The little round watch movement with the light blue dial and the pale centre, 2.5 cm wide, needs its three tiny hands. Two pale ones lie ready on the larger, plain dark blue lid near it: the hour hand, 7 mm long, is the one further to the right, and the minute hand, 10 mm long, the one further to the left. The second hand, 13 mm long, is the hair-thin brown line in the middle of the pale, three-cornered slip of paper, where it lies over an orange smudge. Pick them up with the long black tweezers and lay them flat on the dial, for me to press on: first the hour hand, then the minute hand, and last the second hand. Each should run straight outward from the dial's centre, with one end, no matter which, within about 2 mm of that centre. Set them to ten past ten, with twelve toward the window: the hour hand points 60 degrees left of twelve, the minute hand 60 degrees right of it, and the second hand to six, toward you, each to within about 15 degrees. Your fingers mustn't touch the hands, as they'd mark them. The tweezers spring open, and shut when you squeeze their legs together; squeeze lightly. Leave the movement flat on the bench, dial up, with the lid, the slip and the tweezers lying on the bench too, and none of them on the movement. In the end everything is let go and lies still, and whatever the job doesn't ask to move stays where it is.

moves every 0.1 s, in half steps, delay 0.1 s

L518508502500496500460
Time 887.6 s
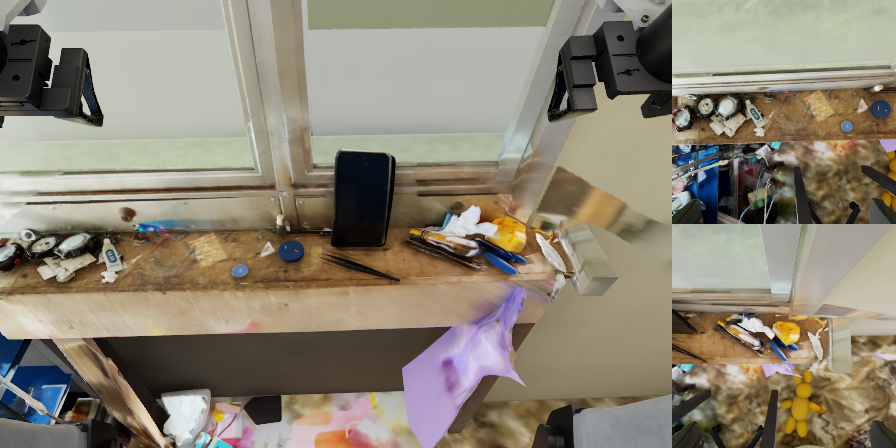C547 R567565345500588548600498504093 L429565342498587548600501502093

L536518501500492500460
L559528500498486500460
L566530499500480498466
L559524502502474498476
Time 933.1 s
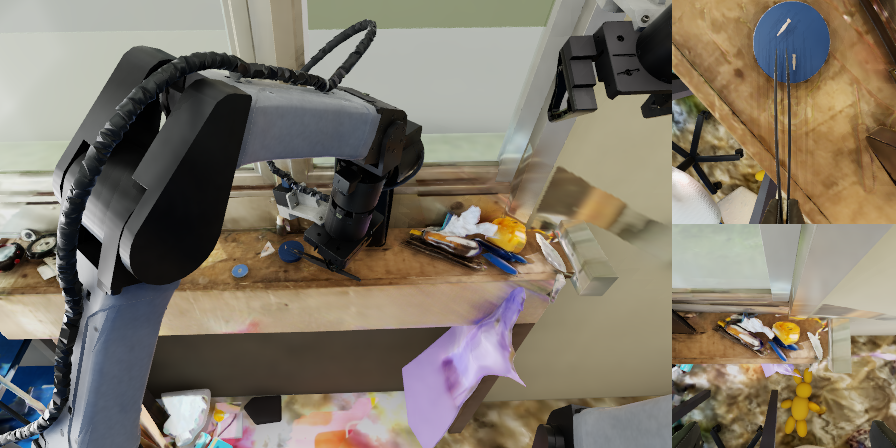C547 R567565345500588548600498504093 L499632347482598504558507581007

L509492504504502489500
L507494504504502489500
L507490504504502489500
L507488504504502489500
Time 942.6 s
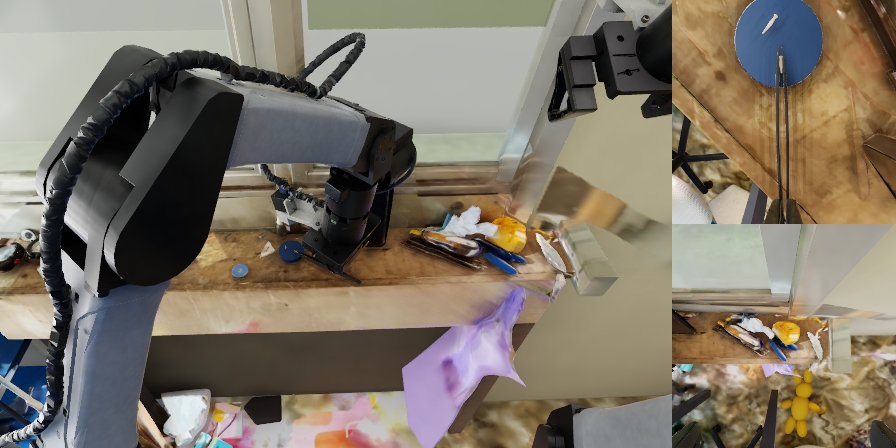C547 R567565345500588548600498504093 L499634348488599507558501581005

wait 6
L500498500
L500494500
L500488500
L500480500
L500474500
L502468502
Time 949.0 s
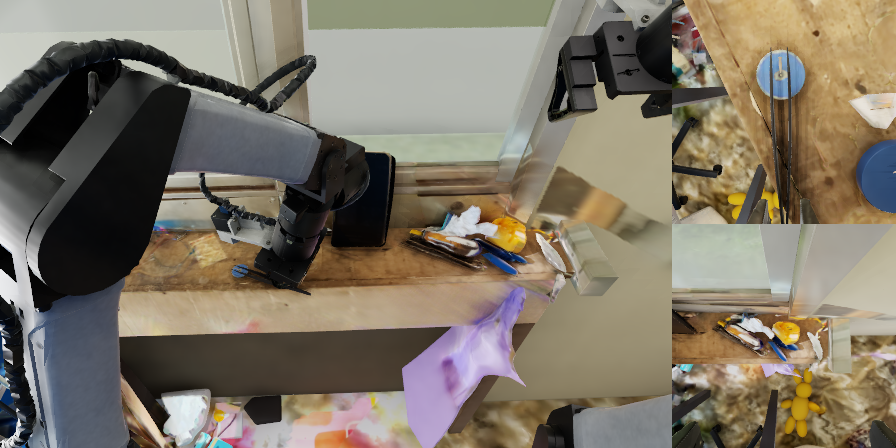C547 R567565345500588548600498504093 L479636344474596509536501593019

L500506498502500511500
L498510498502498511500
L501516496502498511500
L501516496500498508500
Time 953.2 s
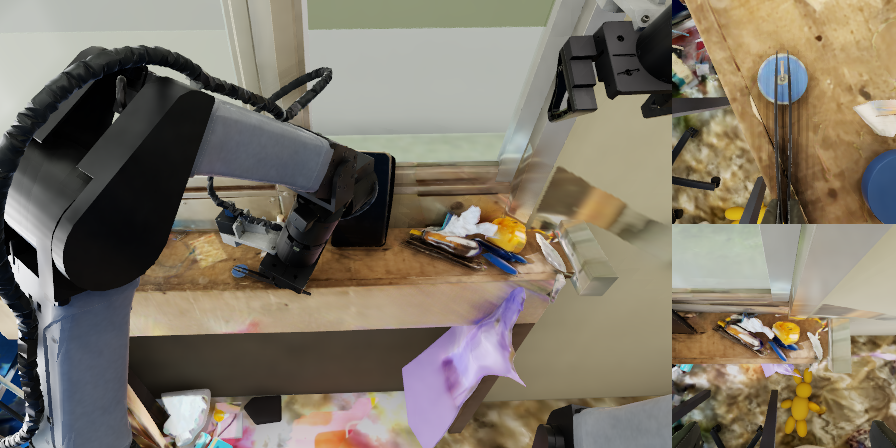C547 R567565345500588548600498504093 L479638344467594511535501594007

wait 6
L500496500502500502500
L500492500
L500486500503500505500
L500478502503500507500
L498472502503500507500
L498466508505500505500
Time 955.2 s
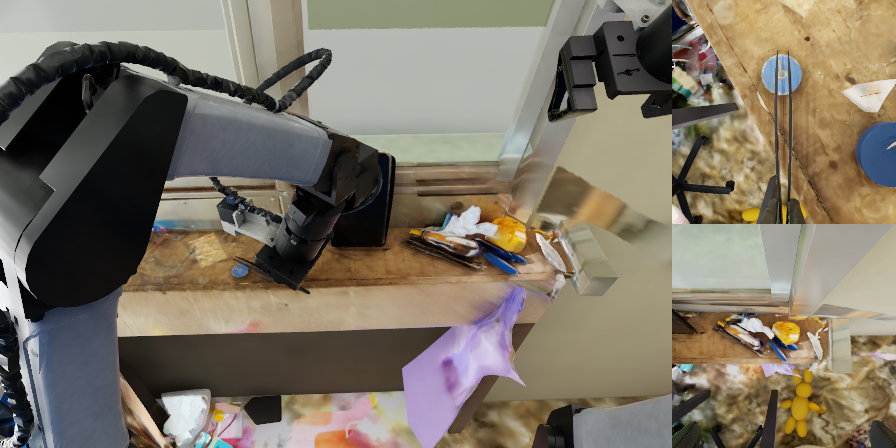C547 R567565345500588548600498504093 L479633342468594513547504588007

L523488499490558490500
L524488501490560488500
L524488503491560486500
L522486504491560486500
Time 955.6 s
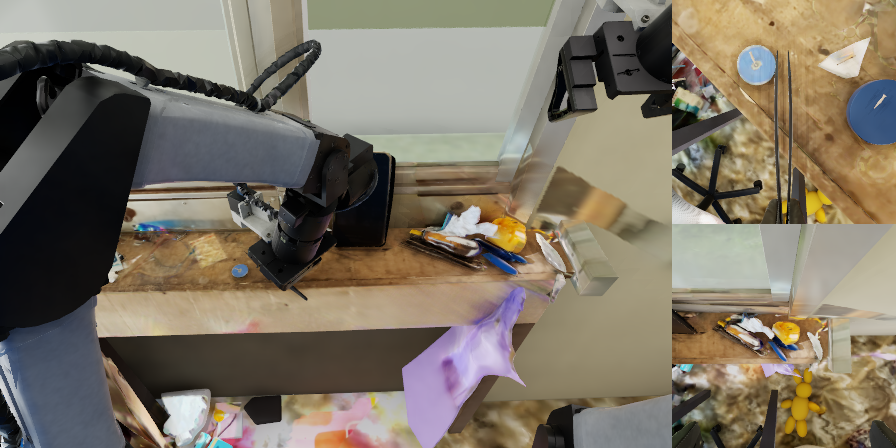C547 R567565345500588548600498504093 L481631340476596515569507572007

L521486508491562486500
L518488512491560486500
L513488515491560486500
L513488515491560486500
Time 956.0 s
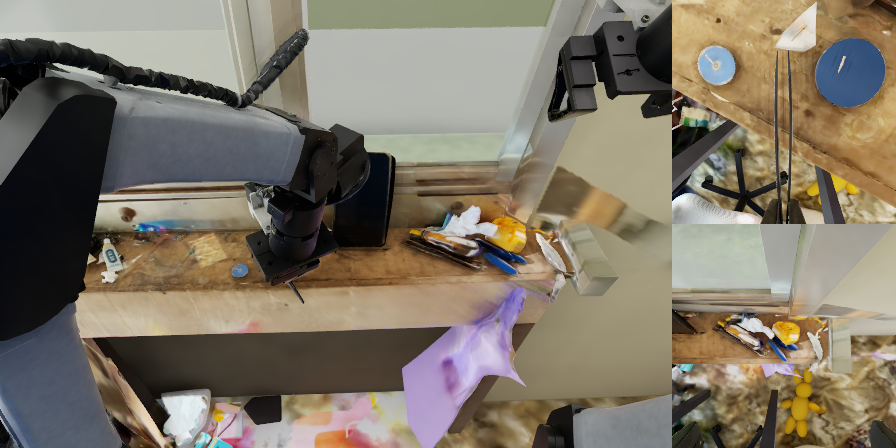C547 R567565345500588548600498504093 L482629340485598514587506549007

L513490515493552486500
L513488517495546487500
L515496515500532488500
L515500515502520490500
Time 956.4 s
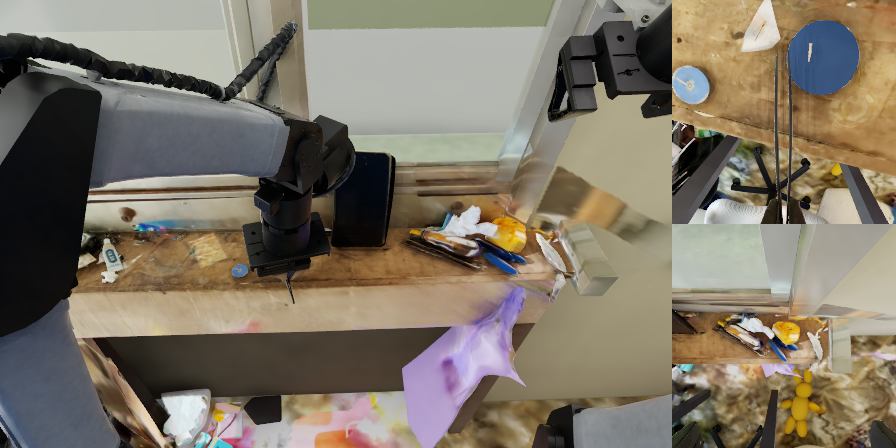C547 R567565345500588548600498504093 L482629341492599510596505528007

L515500515506510491500
L511504515506506493500
L509508514506502493500
L511508515506502493500
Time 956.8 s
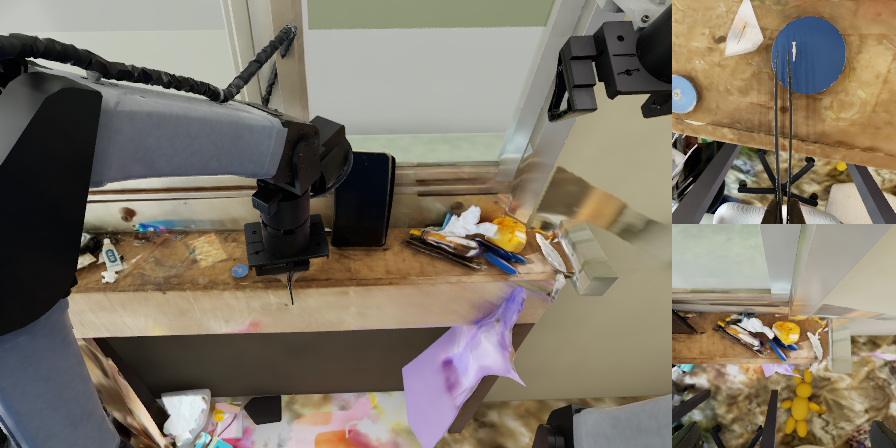C547 R567565345500588548600498504093 L483630341494599510597504522007

L511508515506500493500
L511504515506500493500
L509504514503500495500
L509502514503500495500
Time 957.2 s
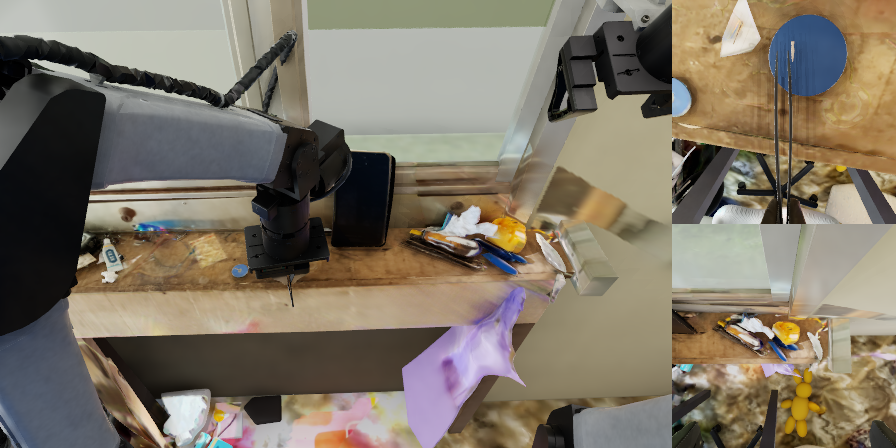C547 R567565345500588548600498504093 L483632341494599510598503522007

L509500514503500495500
L509500514503500495500
L509500514503500495500
L507500514
L506500509
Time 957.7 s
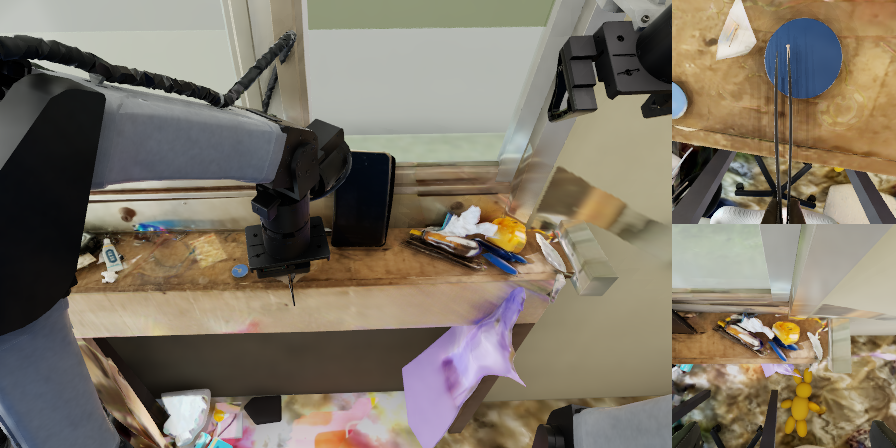C547 R567565345500588548600498504093 L483632342495599511598502522007

L505500507
L505500505
L503500505
L501500504
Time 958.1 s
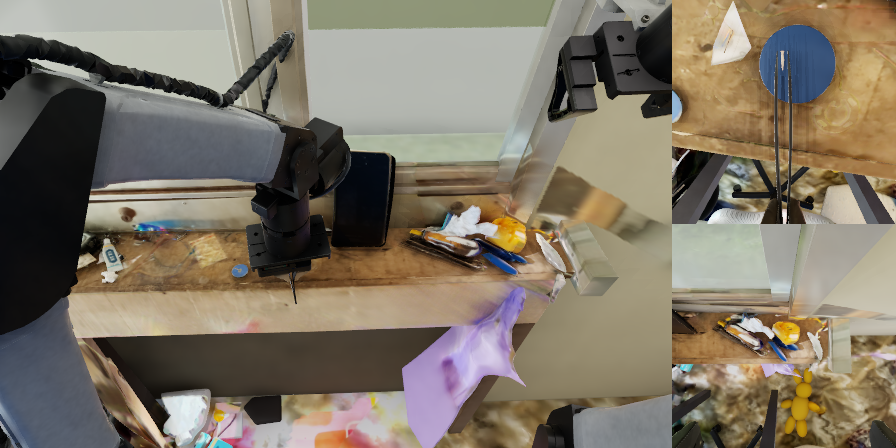C547 R567565345500588548600498504093 L484632342497599512598501522007

hold
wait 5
L502500500500498500500
L502500502500494500500
L504500503500492498500
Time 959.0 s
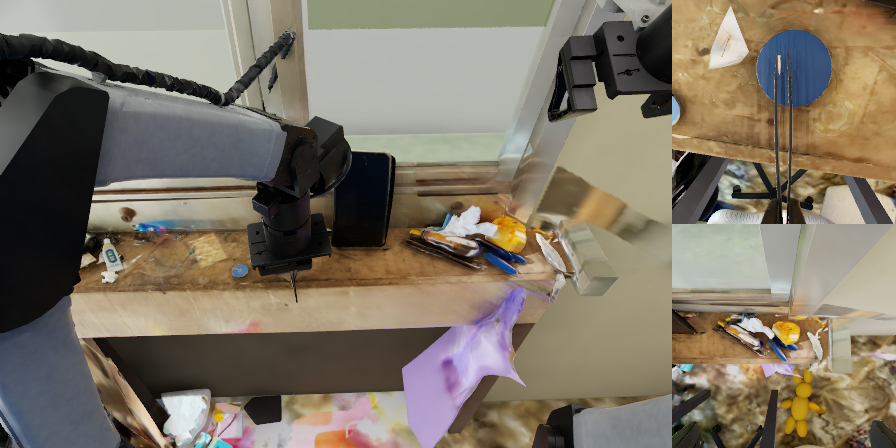C547 R567565345500588548600498504093 L484632343497599512598501522007

L502500502500488498500
L502504500500490500500
L502506500500492500500
L500506500
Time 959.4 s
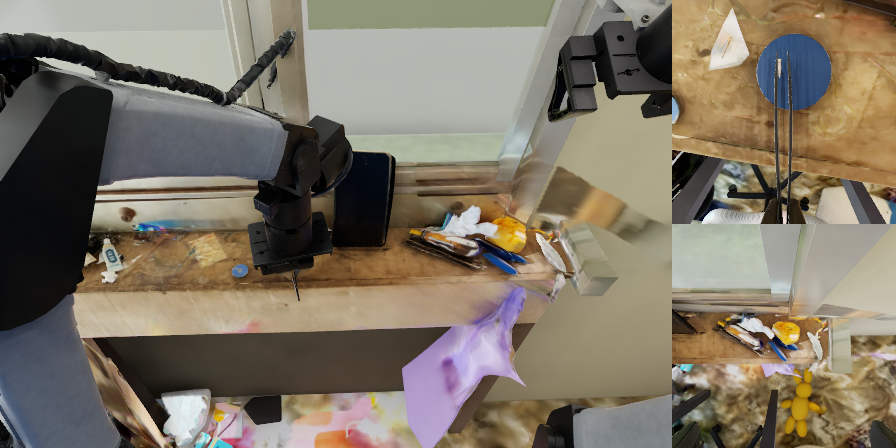C547 R567565345500588548600498504093 L484632343497599512597500525007

L500506500
hold
L500504498
L498504498
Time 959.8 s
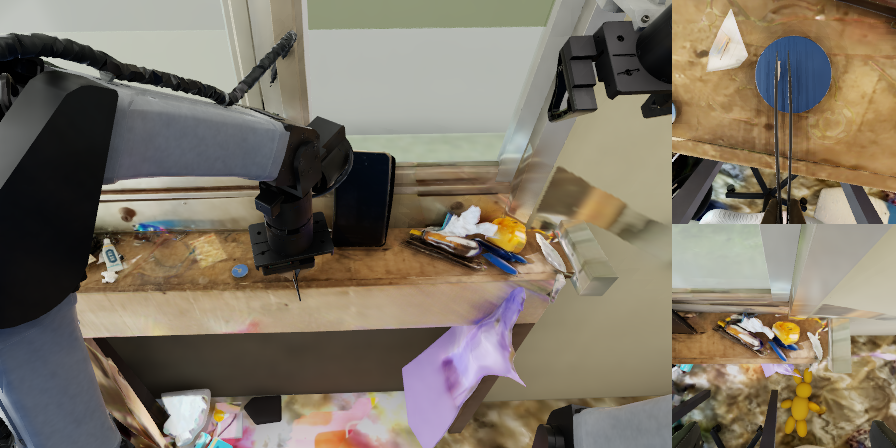C547 R567565345500588548600498504093 L484632344497599512597500525007

L498504498
L499504496
L499504496
L499504496
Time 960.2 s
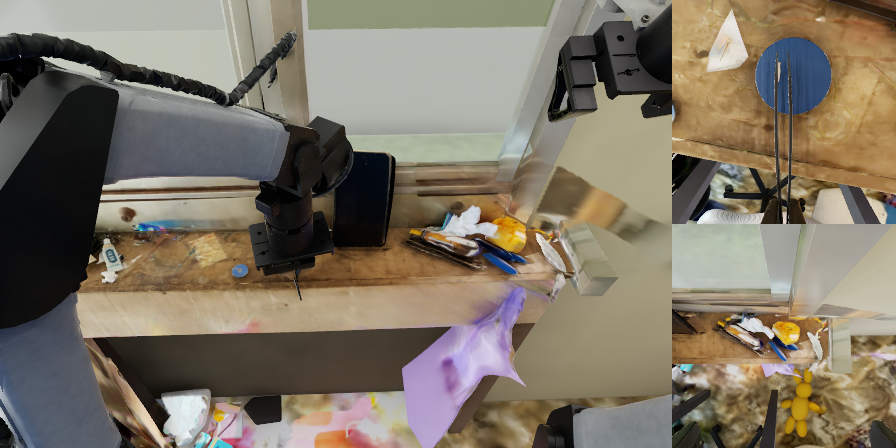C547 R567565345500588548600498504093 L485632344497599512596500527007

L497504495
L497502495
L497504495
L497502495
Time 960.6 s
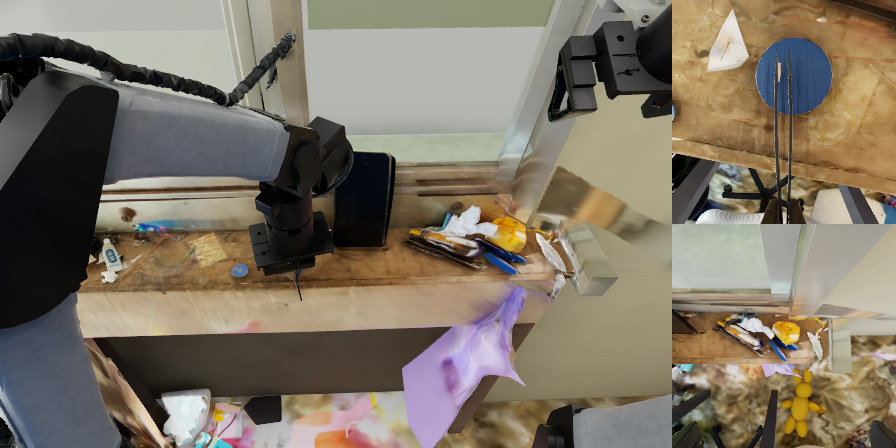C547 R567565345500588548600498504093 L485632344497599512596500527007

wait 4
L500500500
hold
L500502500
hold
L500504500
L500508500
L500508500
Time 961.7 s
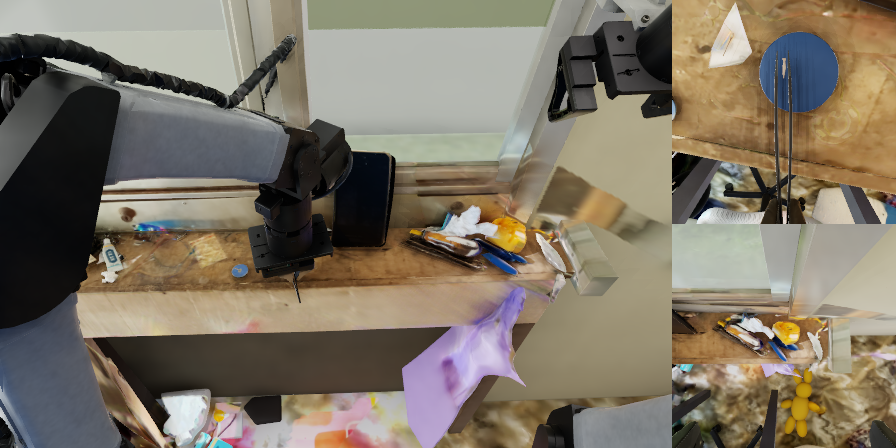C547 R567565345500588548600498504093 L484633343497599511596500527007

L500510502
L501506504
L501504504
L501504504
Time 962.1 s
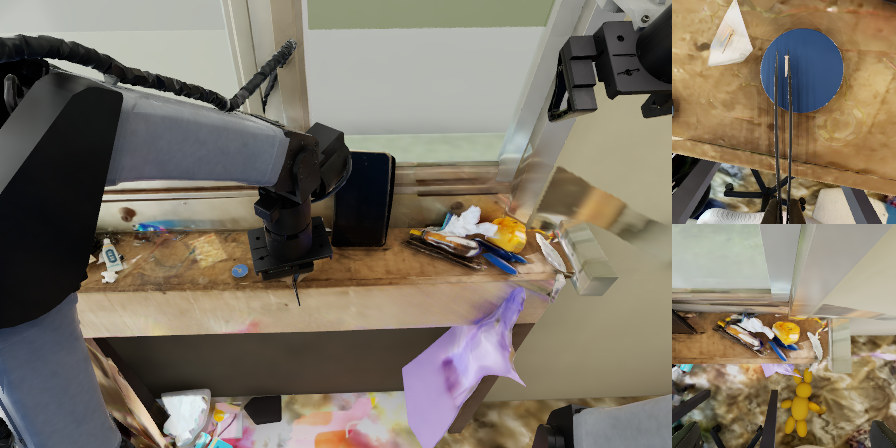C547 R567565345500588548600498504093 L484634343497599511596500527007

L502504502
L502504502
hold
hold
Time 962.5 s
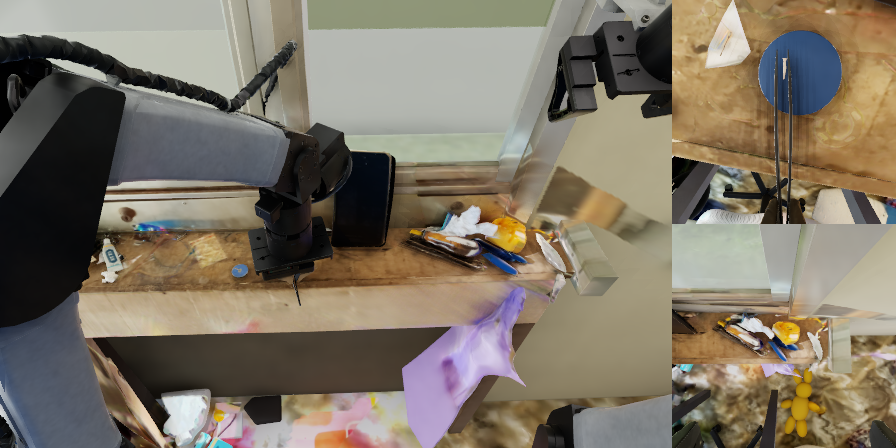C547 R567565345500588548600498504093 L484634343497599512596500527007

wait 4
L500504500
hold
hold
hold
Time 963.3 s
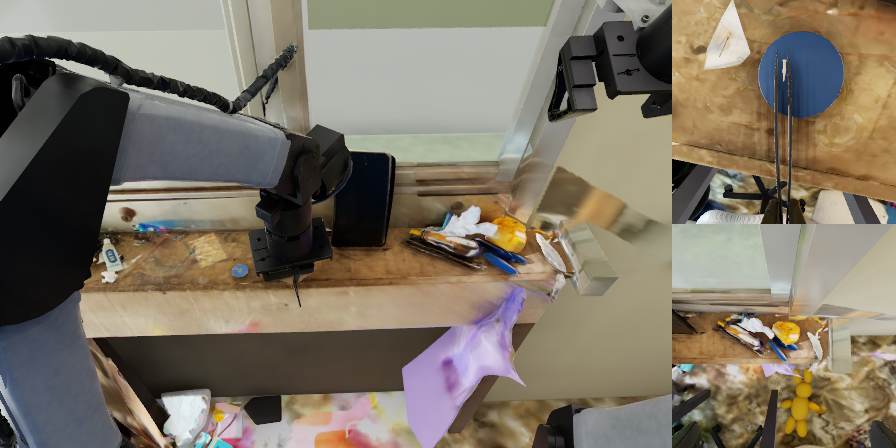C547 R567565345500588548600498504093 L484635343496599512596500527007

hold
hold
L500498500500500500495
L500498500500500500495
L500498500500500500495
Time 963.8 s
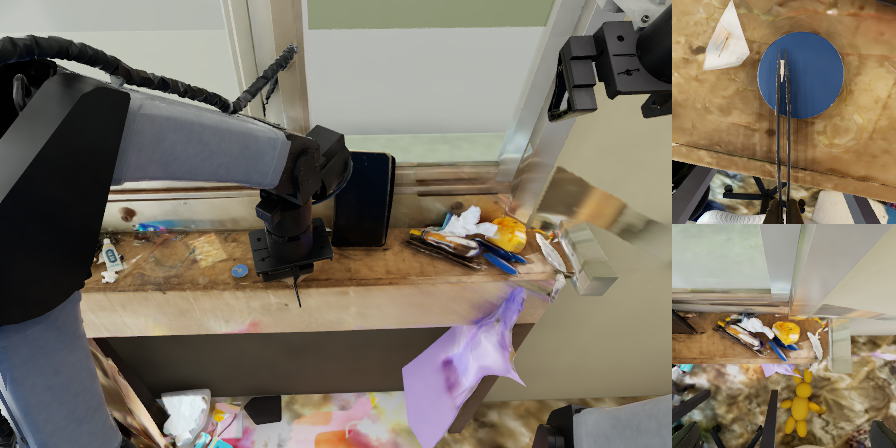C547 R567565345500588548600498504093 L484635343496599512596500527005

L500500498500500500495
hold
L500500500500500500509
hold
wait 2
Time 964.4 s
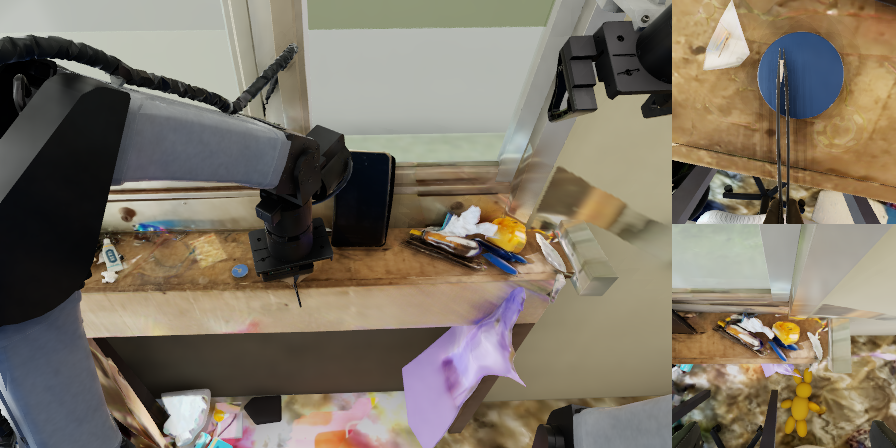C547 R567565345500588548600498504093 L484635343496599512596500527005

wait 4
L500496500
L500494500
L500486500
L500480500
L500474500
L500466500
L504464503
L505464507
L499468506505508495500
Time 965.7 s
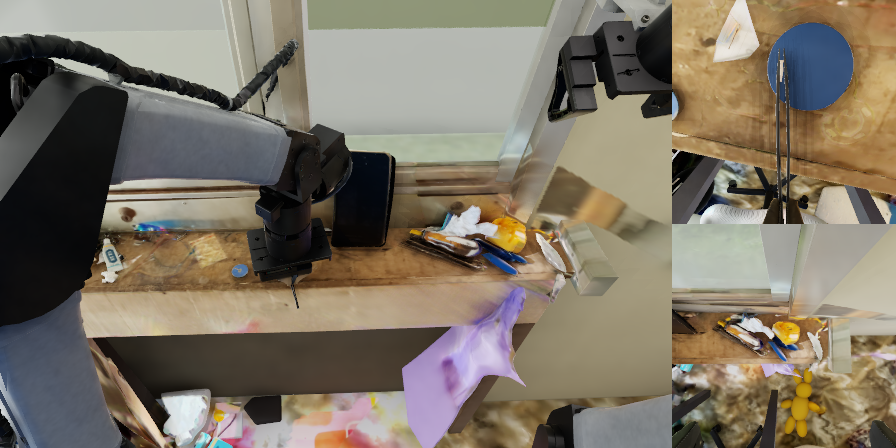C547 R567565345500588548600498504093 L483634342495599509596503527005

L491470502507516495500
L476472495509530494500
L464478488509542494500
L455482491510550492500
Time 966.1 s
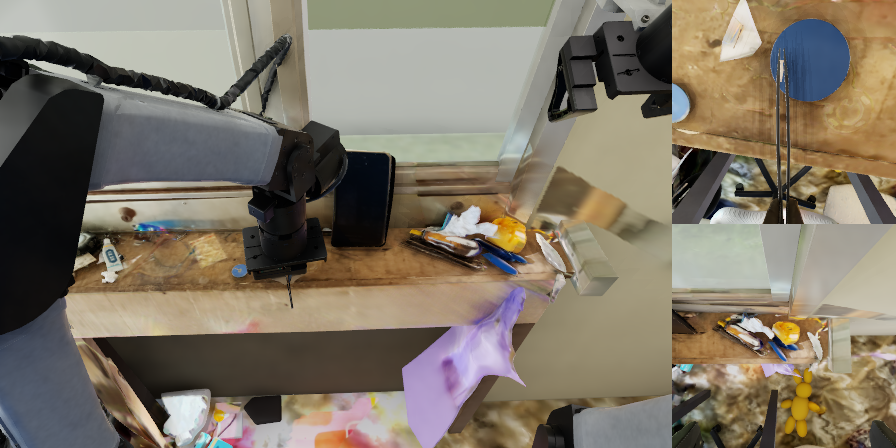C547 R567565345500588548600498504093 L481632341496599511598502520005

L462484496510556490500
L467486499510560490500
L471486502510562490500
L471488504511564488500
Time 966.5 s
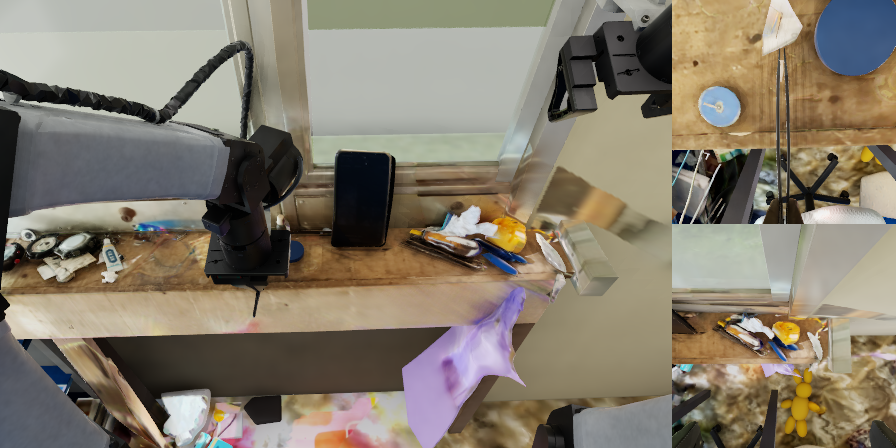C547 R567565345500588548600498504093 L471632338499599513600501498005

L470488506511564488500
L472488508513564488500
L475486511513566488500
L477488512513566486500
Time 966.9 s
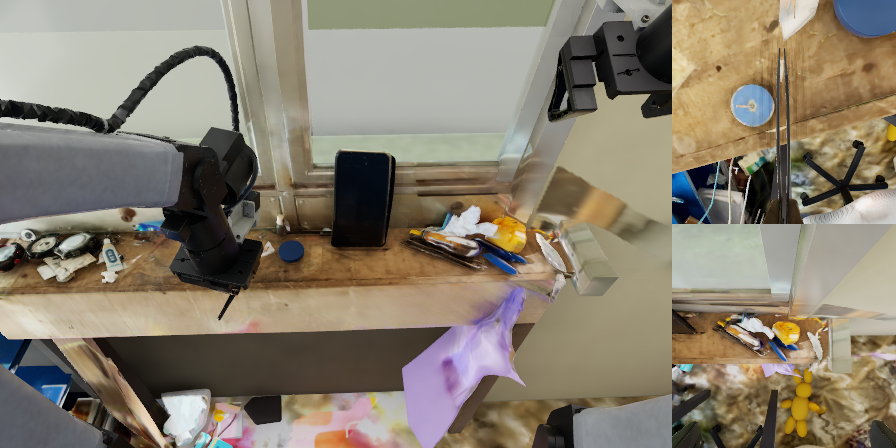C547 R567565345500588548600498504093 L463633338504599513596500472005

L477488514513566486500
L479488514515568487500
L480486516515568487500
L484486519515568487500
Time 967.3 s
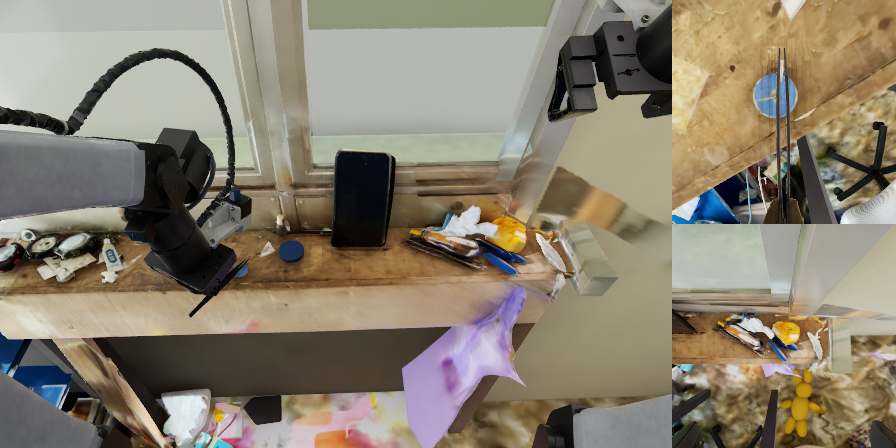C547 R567565345500588548600498504093 L455633338511599513585497448005

L484488519515568487500
L485490523513568486500
L488490528513564486500
L499486526513550486500
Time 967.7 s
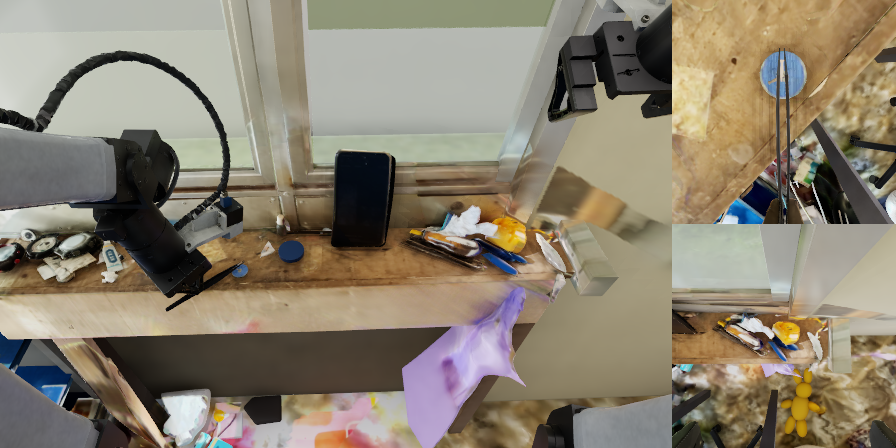C547 R567565345500588548600498504093 L449634340517598512568497427005

L505482524513544486500
L506482520511538488500
L508490520509528487500
L511496517509518487500
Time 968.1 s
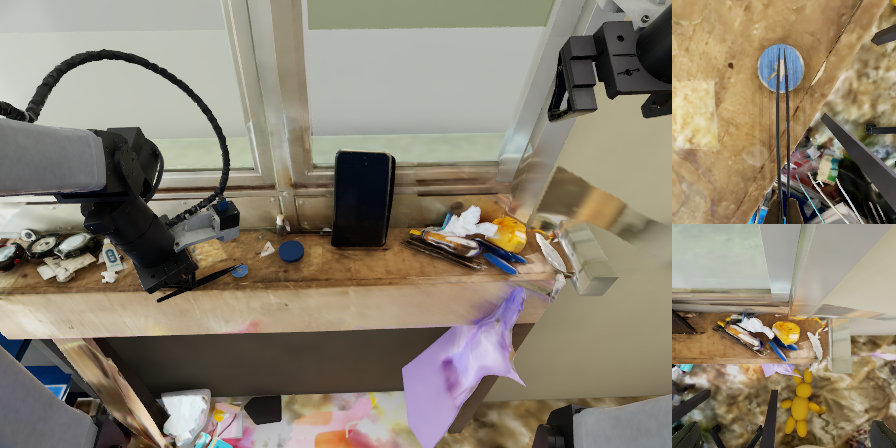C547 R567565345500588548600498504093 L447635342520597510553498415005

L516496513507512487500
L516496513507508487500
L516502511506506489500
L516502511506504489500
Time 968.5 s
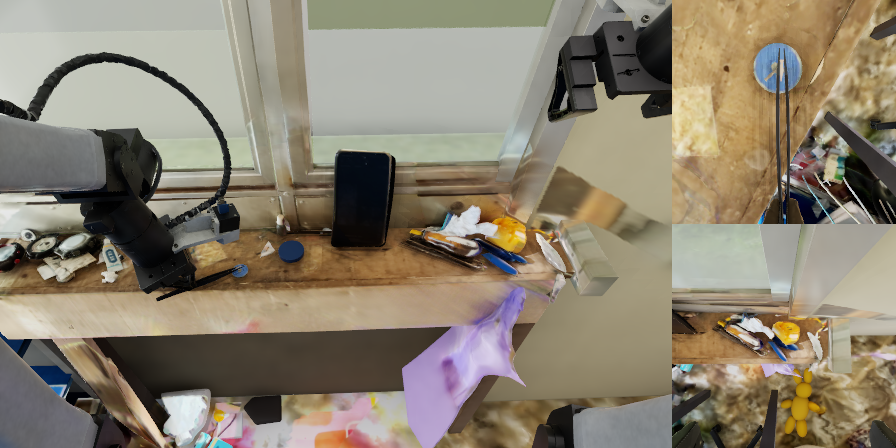C547 R567565345500588548600498504093 L447636342521597510549498413005

L514504509506504489500
L515502507504504489500
L515498507504504489500
L515496507504504489500
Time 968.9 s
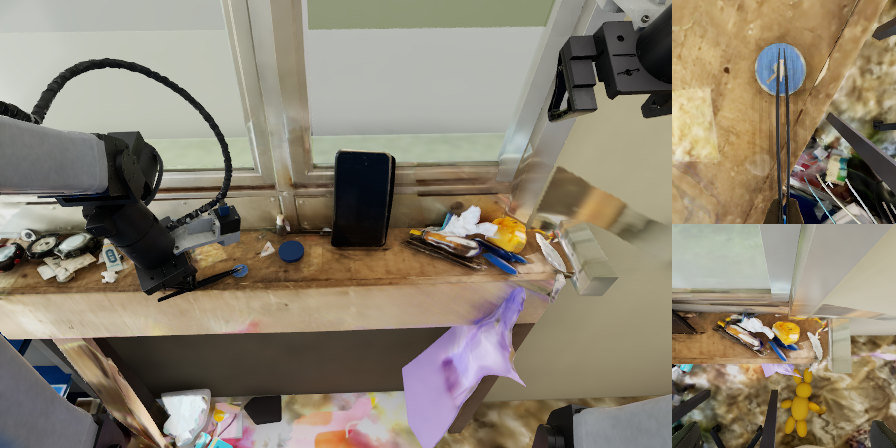C547 R567565345500588548600498504093 L447637343521597511548499413005

L515494507504504489500
L515494507504504489500
L515494505504504489500
L513496505502502490500
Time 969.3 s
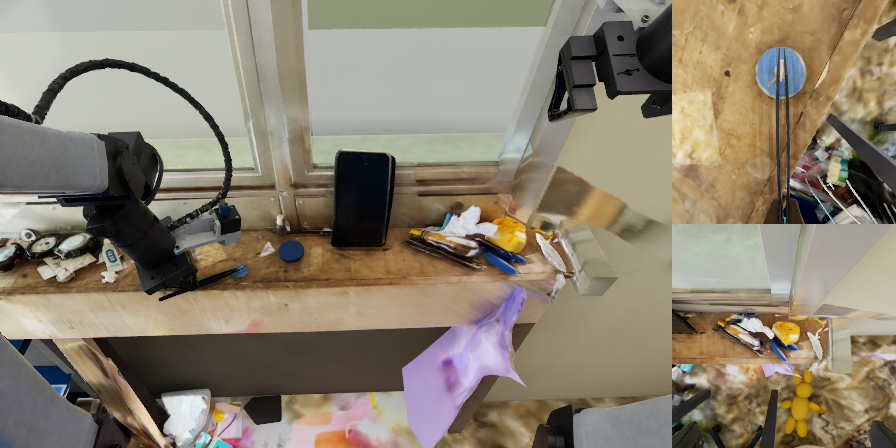C547 R567565345500588548600498504093 L447637343522597511548499412005

L509496504502502492500
L505498503
hold
hold
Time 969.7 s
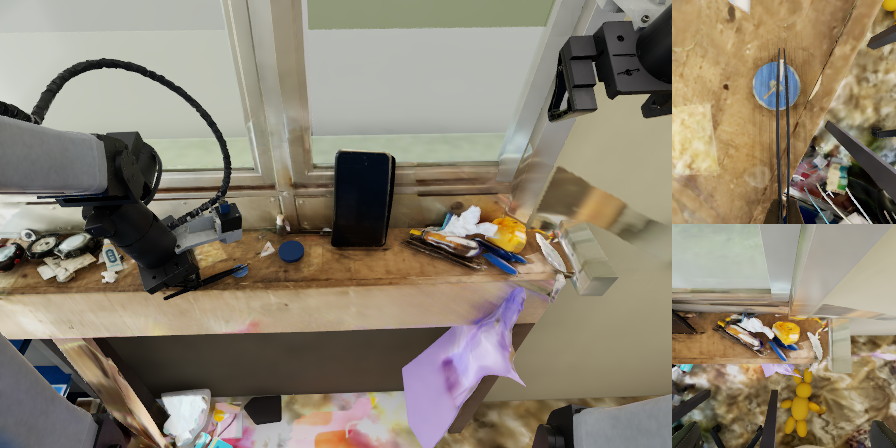C547 R567565345500588548600498504093 L449636343526596512547498412005

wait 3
L497498504
L495498503
L493498503
L493498505
L495500503
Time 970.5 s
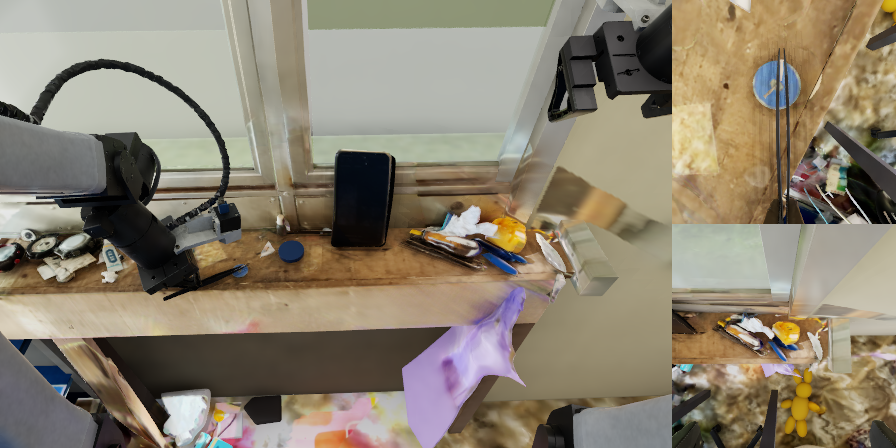C547 R567565345500588548600498504093 L448637343526596511547498412005

L497502504
L499502504
hold
hold
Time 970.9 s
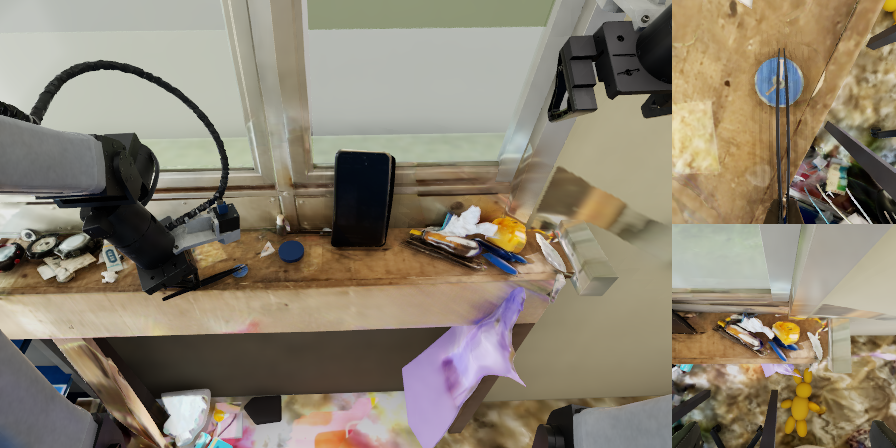C547 R567565345500588548600498504093 L448637343526596511547498412005

hold
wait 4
L500500500500500500515
L500500500500500500515
L500500500502500498508
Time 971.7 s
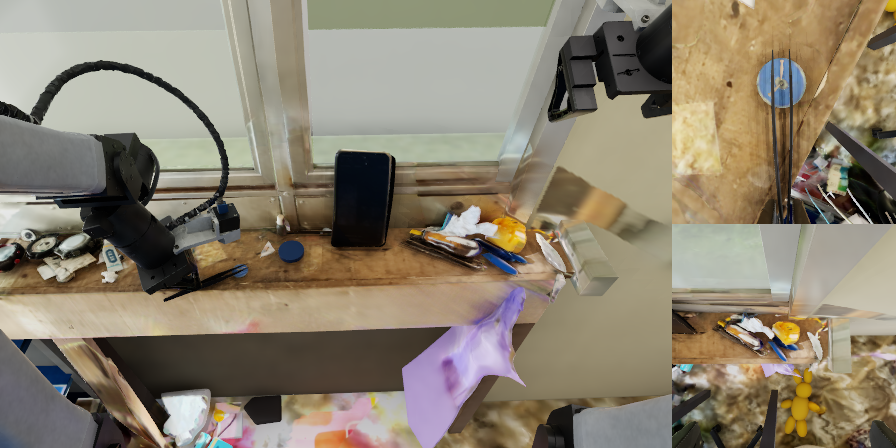C547 R567565345500588548600498504093 L448637344526596512547498412015

L498500498503500496500
L498506498503500495500
L499510494504500493500
L502512492502500492500
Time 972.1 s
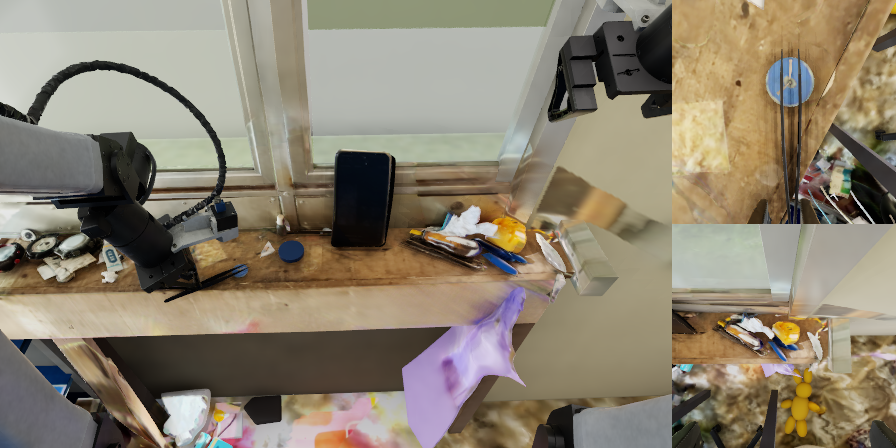C547 R567565345500588548600498504093 L447637345527595514547499412019

L504510489
L506508489
L506508489
L505508487
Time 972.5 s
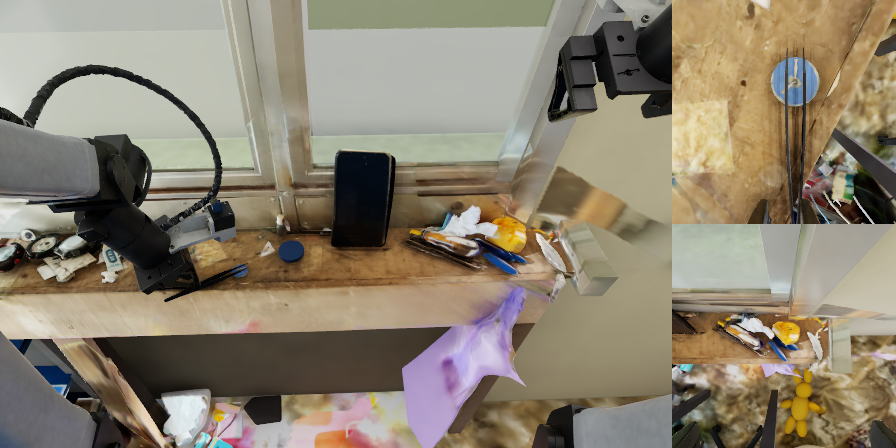C547 R567565345500588548600498504093 L447637345529595515547500412019

L505508487
L505506487
L502504492
hold
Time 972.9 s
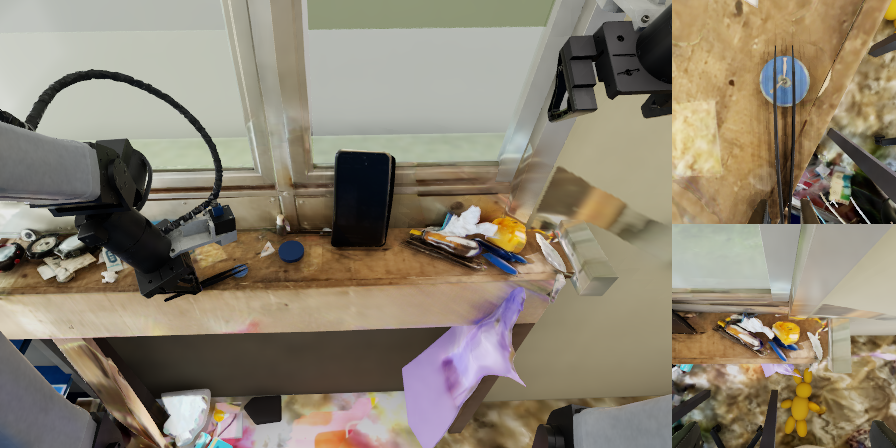C547 R567565345500588548600498504093 L448638344530594514547498412019

hold
hold
hold
L500500500500500502489
L500498500500500502489
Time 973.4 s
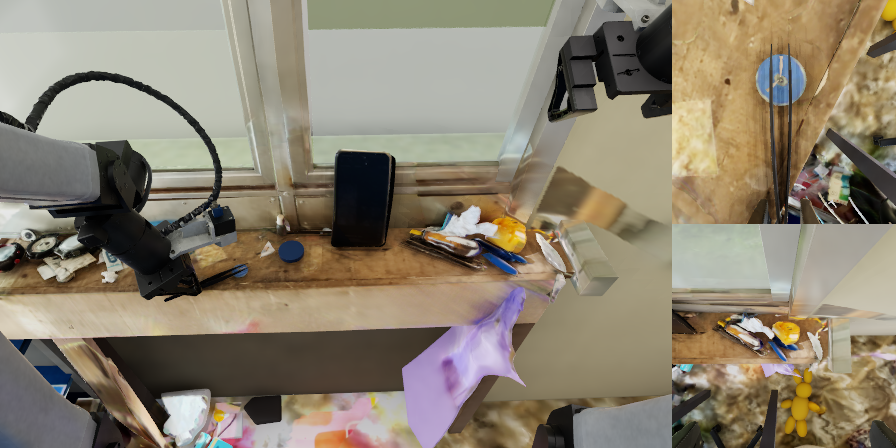C547 R567565345500588548600498504093 L448638343530594514547498412017

L500498500500500502494
hold
hold
hold
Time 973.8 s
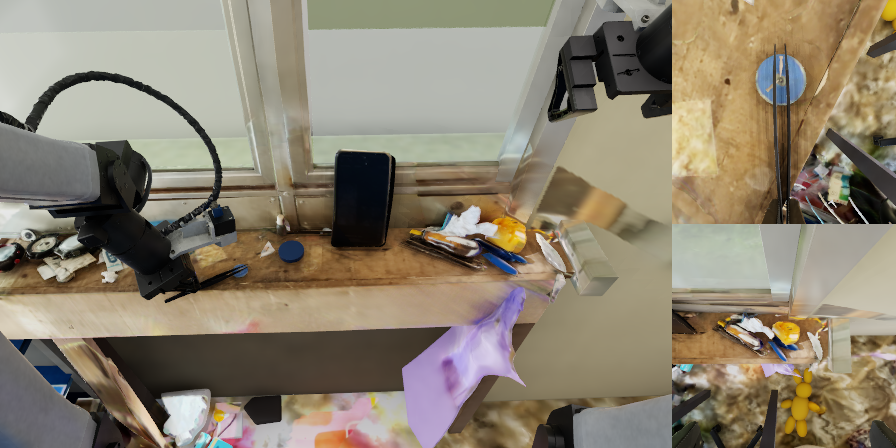C547 R567565345500588548600498504093 L448638343530594514547498412007

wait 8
R490516498505494495460 L498496502502500498500
R481532494508490491460 L498494502
R469552492515484485460 L500490502503500495500
R458552493523478478468 L502484502505500495500
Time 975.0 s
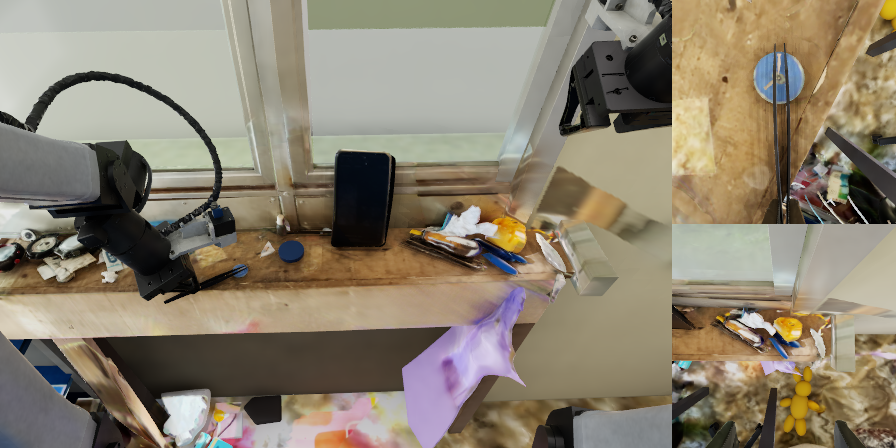C547 R565570344500588547600497507049 L448638343530595513547497412007

R465542503527478479478 L501482504506500493500
R467536510529480477493 L503480507506500493500
R466538516532480476500 L505480507506502493500
R467536514529482477500 L506480509506502493500
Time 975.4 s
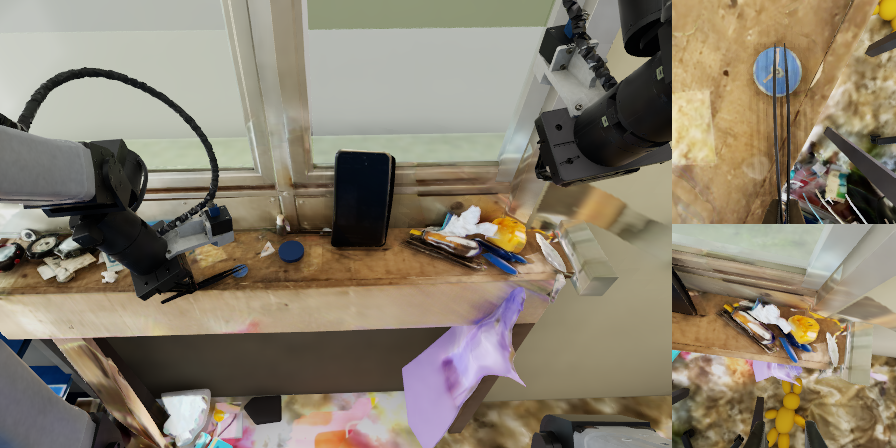C547 R557581340500585553597487520023 L447637342530595513548497412007

R463536511531482478500 L506480511507502493500
R461534512533482476500 L506480511507502493500
R463530511531484478500 L506482511506502493500
R461528510531484478500 L510482510505496495500
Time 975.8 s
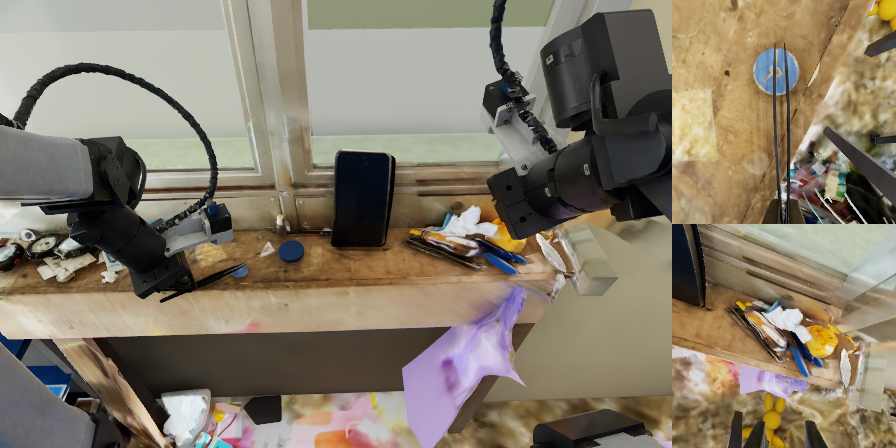C547 R549591338500579561591475532023 L447636342530595513548497412007

R459528512533486478500 L514482509503490496500
R459526510530486482500 L517484508503488496500
R458528508530488482500 L520486504500478500500
R453524509534488483500 L524488503495470503500
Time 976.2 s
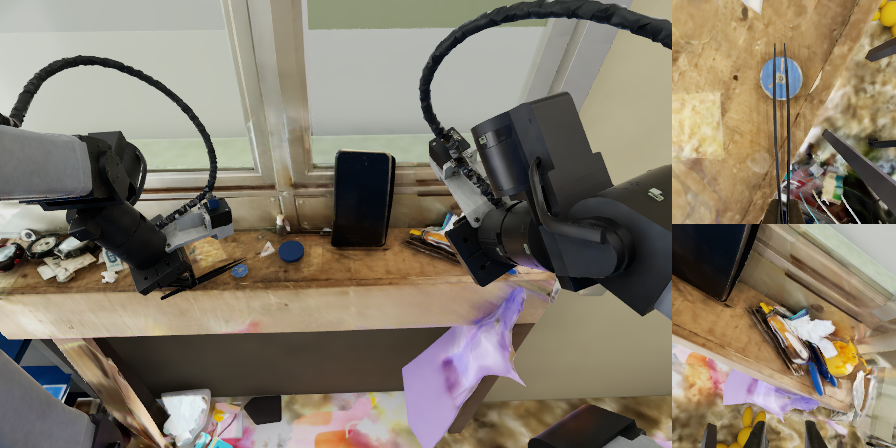C547 R540600336500573568583462541023 L448634343529594515552497414007

R454524507532488484500 L522490501495468505500
R454524505531490486500 L523492499493464505500
R450520506533490486500 L521492498491460506500
R448520504531490488500 L521494498493460507500
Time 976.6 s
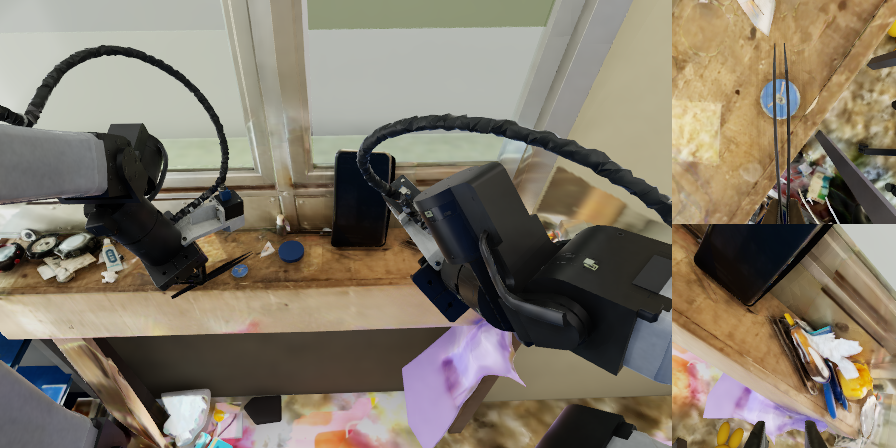C547 R531608334497566575572449547023 L452632342524596515562497422007

R446524503531490488500 L520492502493460507500
R444524503533492488500 L521488506494458507500
R443524500531490488500 L520488510494460507500
R439520498533490490500 L523486515496460507500
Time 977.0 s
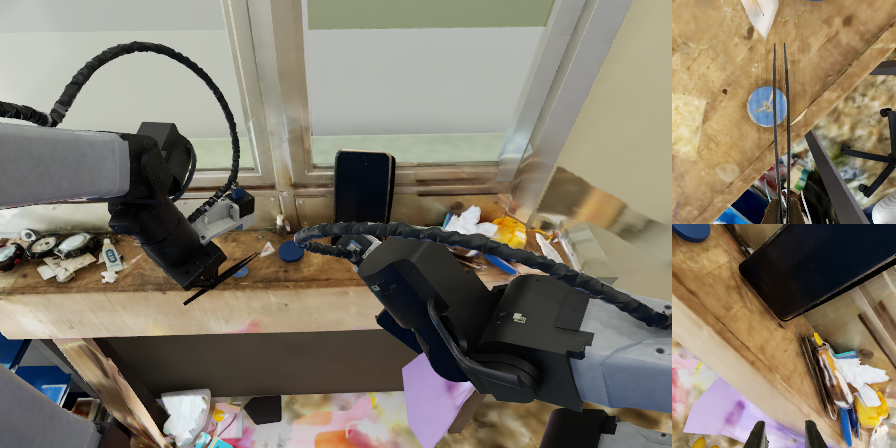C547 R521617331494559581559437550023 L456632341518598513575495434007

R435514499534488493500 L523486517496458507500
R435516497532488492500 L523492515494458507500
R433516496532488492500 L524498513493458507500
R430514494532486494500 L524502513490458508500
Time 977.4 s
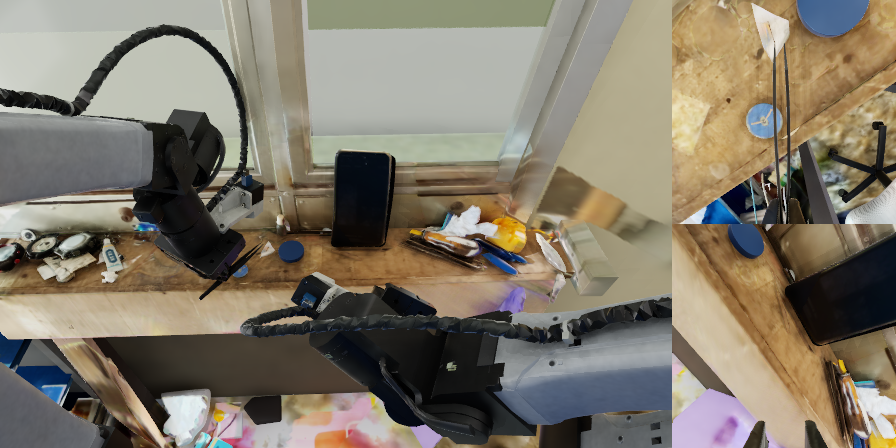C547 R511624328490552585546427550023 L461629342512598513585497448007

R430512492529486496500 L524502511492460509500
R429512489530486494500 L522502513494464507500
R425510489530486494500 L516504511495468505500
R421508488529486496500 L512504513495472505500
